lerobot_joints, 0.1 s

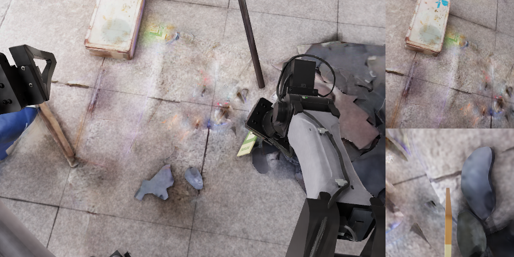R joints 2 97 63 -40 -10 24, 354 -86 69, 26 19 -95, -31 -91 -27, 3. L joints 50 81 111 -86 40 20, 260 283 392, 76 -7 -64, 16 -94 30, 84. Camera 51 19 809, 35 5 -94, 15 -99 0
{"right_j1.pos": 1.9, "right_j2.pos": 97.0, "right_j3.pos": 63.4, "right_j4.pos": -39.8, "right_j5.pos": -10.0, "right_j6.pos": 23.8, "right_grip.pos": 3, "left_j1.pos": 50.4, "left_j2.pos": 80.9, "left_j3.pos": 111.3, "left_j4.pos": -85.6, "left_j5.pos": 40.2, "left_j6.pos": 20.4, "left_grip.pos": 91}

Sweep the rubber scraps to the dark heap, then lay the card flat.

{"right_j1.pos": 5.5, "right_j2.pos": 94.9, "right_j3.pos": 71.2, "right_j4.pos": -48.5, "right_j5.pos": -8.6, "right_j6.pos": 27.3, "right_grip.pos": 0, "left_j1.pos": 50.4, "left_j2.pos": 80.9, "left_j3.pos": 111.3, "left_j4.pos": -85.6, "left_j5.pos": 40.2, "left_j6.pos": 20.4, "left_grip.pos": 91}
